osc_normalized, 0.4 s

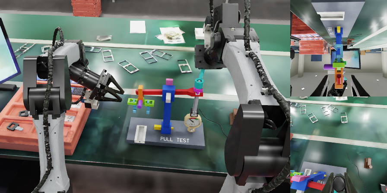R 420 -160 309, 72 13 -68, 15 -99 -2, 18. L 387 109 178, -2 -86 -51, 100 -2 0, 38. Camera -262 -45 730, 76 8 -64, 10 -99 0

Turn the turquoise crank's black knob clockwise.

[-0.079, -0.109, -0.017, 0.007, 0.019, -0.012, 1.00, 0.000, 0.000, 0.000, 0.000, 0.000, 0.000, 0.16]
